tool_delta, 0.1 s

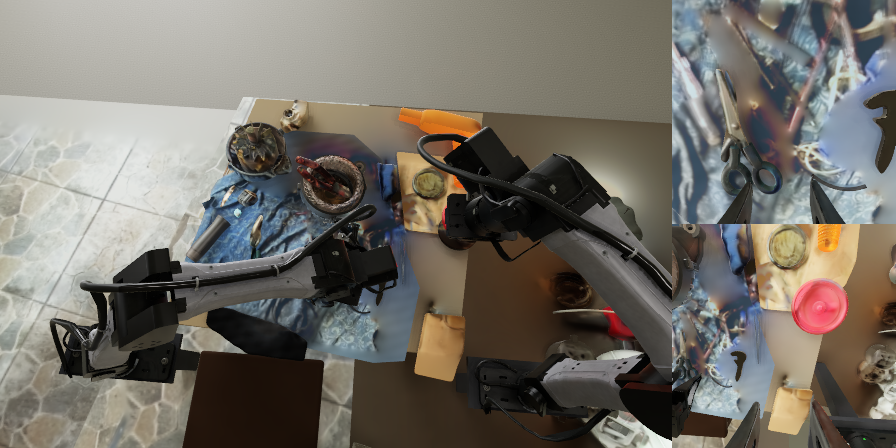R 211 635 239, -2 97 24, 100 3 -4, 33. L 0 810 175, 3 99 16, 96 2 -27, 39. Camera 858, 0 94 35, 100 0 0

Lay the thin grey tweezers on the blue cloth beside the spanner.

R487487533497493502499 L506474474493500503513
